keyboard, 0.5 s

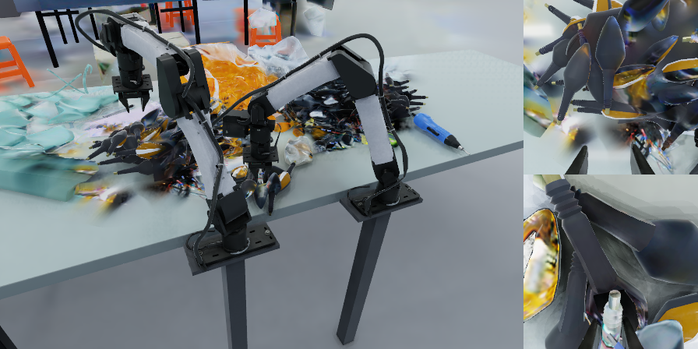R 0 646 872, 1 100 9, 100 -1 7, 18. L -361 461 953, -15 96 24, 93 6 35, 34. Camera 678, 0 59 81, 100 -1 0

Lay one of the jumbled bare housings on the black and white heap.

R> x18
